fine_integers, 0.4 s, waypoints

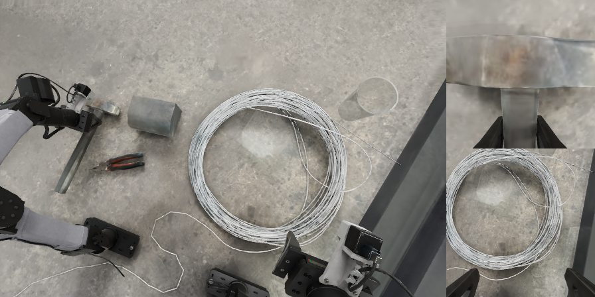R 270 -278 327, 49 -2 -87, -2 -100 0, 92. L 352 446 34, 21 -5 -98, 2 -100 5, 35. Camera 340 -90 727, 11 9 -99, 35 -94 -4
26975,-27768,32725,30297,-358,7930,9200,35178,44573,3449,30748,451,3289,3481

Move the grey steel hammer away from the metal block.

26973,-27762,32733,30298,-358,7934,9200,36553,45263,5771,31031,287,4482,0
